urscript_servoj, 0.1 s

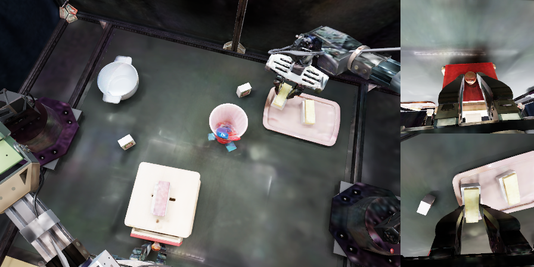R joints -44 15 10 0 65 59, 283 -177 73, -3 -2 -100, -24 -97 3, 24. L joints -34 40 -22 18 88 48, -199 40 62, 36 3 -93, -10 100 -1, 20. Camera -116 -45 723, 32 9 -94, 27 -96 0
servoj([-0.7761, 0.2659, 0.1699, 0.0075, 1.1377, 1.0282]) # right
rq_move(153) # right
servoj([-0.5916, 0.6947, -0.3926, 0.3055, 1.5399, 0.8447]) # left
rq_move(173) # left

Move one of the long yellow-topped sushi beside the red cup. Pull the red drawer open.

servoj([-0.7319, 0.4122, -0.1595, 0.0030, 1.3082, 0.8566]) # right
rq_move(200) # right
servoj([-0.6668, 0.8125, -0.6117, 0.2813, 1.6409, 0.8180]) # left
rq_move(218) # left
